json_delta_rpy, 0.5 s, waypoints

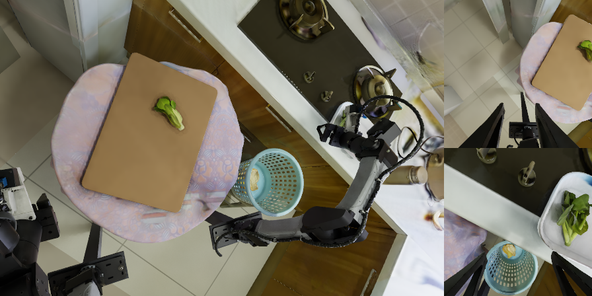R 298 -581 198, 36 -19 -91, -35 -94 5, 93. L 275 297 313, 45 -1 -89, 0 -100 1, 46. Camera 324 150 969, -2 -38 -92, -17 -91 38

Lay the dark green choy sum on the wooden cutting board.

{"right": {"position": {"x": 0.4, "y": -69.9, "z": 29.1}, "rotation": {"roll": -6.8, "pitch": -5.3, "yaw": -4.2}}, "left": {"grip": 0.50}}
